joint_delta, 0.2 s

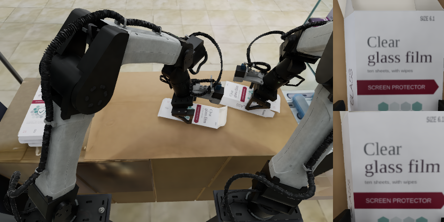R joints -21 113 73 -51 -19 -89, 341 -316 21, 10 31 -95, 92 -39 -2, 83. L joints -42 125 92 -49 19 62, 292 -100 28, -11 -34 -93, -96 27 2, 93. Camera -82 4 550, 58 -3 -82, -4 -100 2

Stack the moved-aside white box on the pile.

R500500500500500500495 L501506494506492502501
